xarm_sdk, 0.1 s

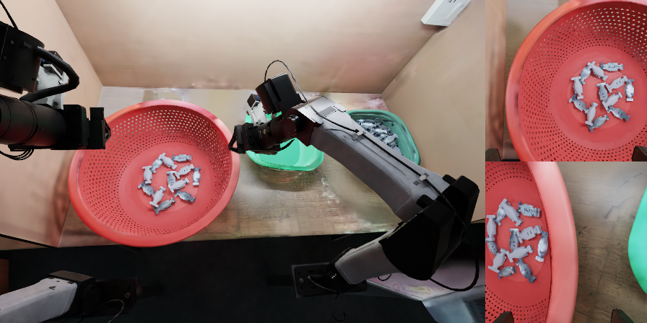R 327 -70 184, 22 45 -86, 20 -89 -42, 70. L 274 253 325, 49 -2 -87, 1 -100 2, 92. Camera 8 13 706, 46 -13 -88, -7 -99 11
right.set_servo_cartesian([327.2, -69.8, 183.6, -154.2, -16.8, 4.6])
right.set_gripper_position(649)
left.set_servo_cartesian([274.0, 253.2, 324.7, 178.4, -29.4, 1.2])
left.set_gripper_position(850)

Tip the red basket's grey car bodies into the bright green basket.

right.set_servo_cartesian([327.4, -69.3, 183.8, -154.2, -16.8, 4.7])
right.set_gripper_position(646)
